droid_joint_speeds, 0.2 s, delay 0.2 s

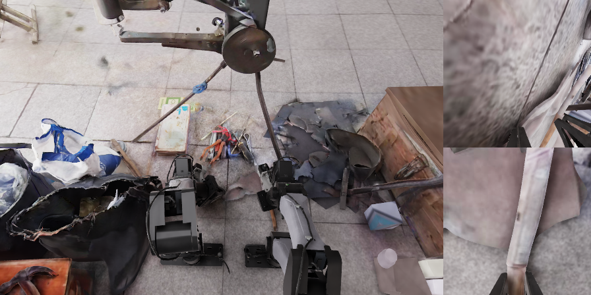R joints -1 57 26 -41 -5 -21, 188 -118 25, 30 9 -95, 35 -94 2, 17. L joints 7 79 23 -20 47 -26, 214 45 16, 25 -70 -66, 35 -57 74, 0. Camera -154 39 933, 52 1 -86, 3 -100 0

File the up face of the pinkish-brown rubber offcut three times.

[0.69, 0.06, 0.03, 0.10, 0.18, 0.61, 1.00, 0.01, 0.00, 0.00, -0.01, -0.01, 0.00, 1.00]
